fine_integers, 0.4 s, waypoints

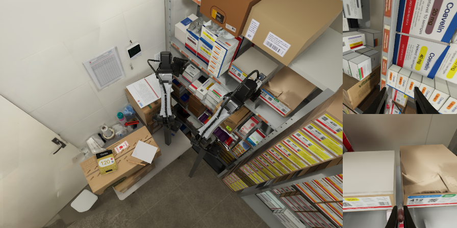R 269 -246 498, 91 -28 -32, -29 -96 0, 10. L 221 171 450, 88 -25 -40, 43 6 90, 40. Camera -493 -194 1407, 37 24 -90, 55 -84 0
26899,-24635,49757,23933,-3560,17224,983,22109,17130,44969,15266,13785,7204,3959

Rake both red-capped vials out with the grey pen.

25542,-24238,48807,24008,-3532,17087,0,22120,17136,44989,15265,13784,7206,4012
